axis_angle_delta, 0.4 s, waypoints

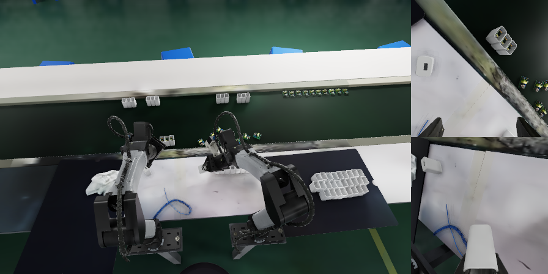R 262 -18 133, 16 61 -78, 30 -78 -55, 23. L 327 197 177, 48 -3 -88, 67 -64 39, 72. Camera -157 8 984, 56 -3 -83, -7 -100 -1

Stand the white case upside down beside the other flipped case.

right position: 4.5 2.2 2.1; rotation: 0.97 -0.22 0.05 22.2; gripper: 0.0
left position: -0.8 -4.8 0.7; rotation: -0.89 0.45 0.05 25.0; gripper: 7.3
